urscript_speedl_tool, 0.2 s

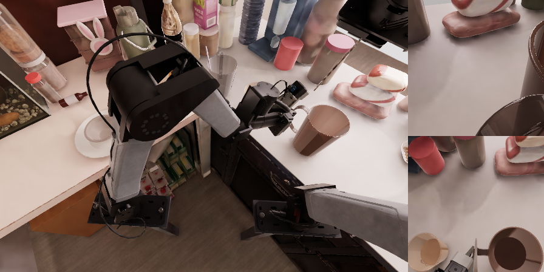R 270 188 313, 38 72 58, 75 12 -65, 3. L 257 461 356, 87 33 37, 39 0 -92, 9. Camera 553, -2 86 52, 100 2 0

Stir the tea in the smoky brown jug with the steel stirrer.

speedl(in_tool([-0.025, 0.158, -0.008, -0.43, -0.17, 0.36]), a=5) # right
rq_move(255) # right
speedl(in_tool([0.000, 0.000, 0.000, 0.01, 0.01, 0.00]), a=5) # left
rq_move(247) # left
